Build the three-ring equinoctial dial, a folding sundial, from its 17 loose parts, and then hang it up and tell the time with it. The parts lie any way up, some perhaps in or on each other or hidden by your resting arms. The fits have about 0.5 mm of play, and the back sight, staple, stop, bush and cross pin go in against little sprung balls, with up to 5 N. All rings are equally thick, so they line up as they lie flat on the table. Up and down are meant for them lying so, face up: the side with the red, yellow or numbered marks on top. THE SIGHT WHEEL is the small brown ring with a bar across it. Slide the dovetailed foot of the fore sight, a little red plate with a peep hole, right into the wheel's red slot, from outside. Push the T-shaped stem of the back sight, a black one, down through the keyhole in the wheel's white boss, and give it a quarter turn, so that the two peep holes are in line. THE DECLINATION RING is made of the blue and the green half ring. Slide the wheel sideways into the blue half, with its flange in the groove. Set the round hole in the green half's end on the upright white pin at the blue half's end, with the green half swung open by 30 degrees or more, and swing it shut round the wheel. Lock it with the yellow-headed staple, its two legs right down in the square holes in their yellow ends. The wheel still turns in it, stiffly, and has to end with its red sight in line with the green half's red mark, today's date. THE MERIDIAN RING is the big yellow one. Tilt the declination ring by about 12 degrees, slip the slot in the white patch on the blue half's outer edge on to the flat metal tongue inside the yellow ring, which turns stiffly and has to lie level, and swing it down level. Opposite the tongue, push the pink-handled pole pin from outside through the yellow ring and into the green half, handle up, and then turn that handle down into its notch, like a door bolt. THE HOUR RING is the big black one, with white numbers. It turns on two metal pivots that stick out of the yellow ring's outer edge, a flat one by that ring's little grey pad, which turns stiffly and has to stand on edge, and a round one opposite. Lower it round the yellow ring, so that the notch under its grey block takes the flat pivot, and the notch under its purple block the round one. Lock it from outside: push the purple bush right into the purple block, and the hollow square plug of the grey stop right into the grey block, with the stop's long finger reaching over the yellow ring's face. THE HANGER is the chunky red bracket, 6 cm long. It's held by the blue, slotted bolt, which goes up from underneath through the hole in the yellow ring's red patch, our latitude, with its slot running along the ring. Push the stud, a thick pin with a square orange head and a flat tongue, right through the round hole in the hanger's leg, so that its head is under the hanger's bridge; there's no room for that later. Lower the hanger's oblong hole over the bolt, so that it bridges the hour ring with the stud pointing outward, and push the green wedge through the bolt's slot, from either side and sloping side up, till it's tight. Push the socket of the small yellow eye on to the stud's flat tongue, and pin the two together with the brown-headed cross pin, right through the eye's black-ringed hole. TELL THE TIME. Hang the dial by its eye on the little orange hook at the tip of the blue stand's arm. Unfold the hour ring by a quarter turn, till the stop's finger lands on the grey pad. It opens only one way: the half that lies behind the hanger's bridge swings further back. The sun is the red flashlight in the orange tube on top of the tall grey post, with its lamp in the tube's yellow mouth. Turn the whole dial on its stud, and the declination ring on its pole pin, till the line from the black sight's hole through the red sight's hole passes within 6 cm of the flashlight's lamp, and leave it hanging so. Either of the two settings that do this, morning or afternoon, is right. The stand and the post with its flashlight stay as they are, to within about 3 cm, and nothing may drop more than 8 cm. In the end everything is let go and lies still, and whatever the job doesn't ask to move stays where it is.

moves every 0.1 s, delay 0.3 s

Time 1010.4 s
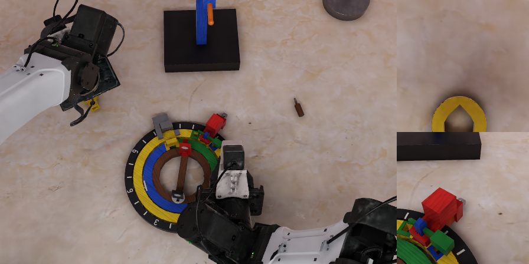C567 R513697318498539592600499502025 L447700357481589541588497547059

L500527496496503500500
L500526495495502500500
L500528495495502500500
L500528495495503500500
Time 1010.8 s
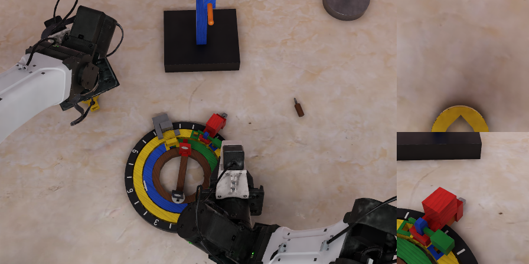C567 R513697318498539592600499503025 L447703358481589541588497547059

L500526495495503500500
L501524494495503500500
L501522493495503500500
L502521492495503500500
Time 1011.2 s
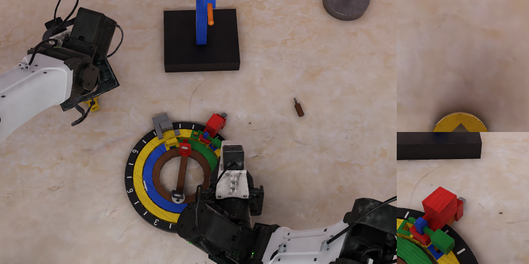C567 R513697318498539592600499503025 L446705359481589541588498547059

L502521492495503500500
L501522492495503500500
L501519493495502500500
L502512495497501500500
L502503499
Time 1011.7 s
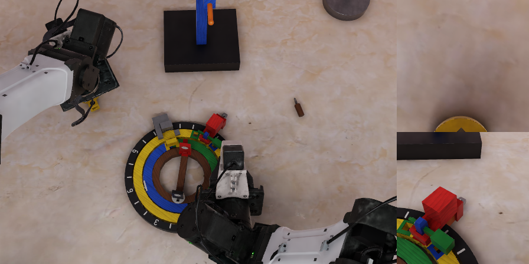C567 R513697318498539592600499503025 L446706359481590540589498546059

hold
hold
L501500500500500499475
L501500500500500500475
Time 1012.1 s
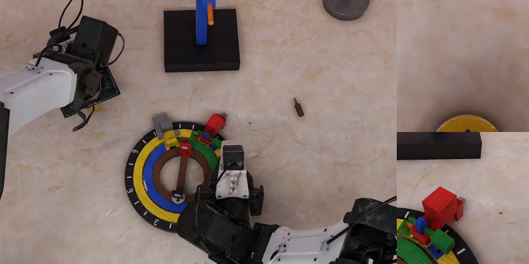C567 R513697318498539592600499503025 L446710357481591537589500545059

L501500499500500500486
L500500499500500500490
L500500499500500500490
L500500499500500500490
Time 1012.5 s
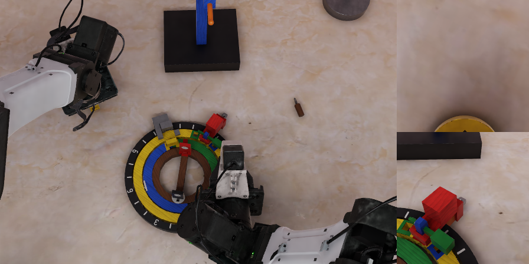C567 R513697318498539592600499503025 L446710357481591537589500545045

L500495498499500500490
L499490497
L502480498499501500490
L504470499500502500490
L514467502502507498490
L523465507505511497490
L533469509506516496490
L540474509507519496490
L542476509508520495490
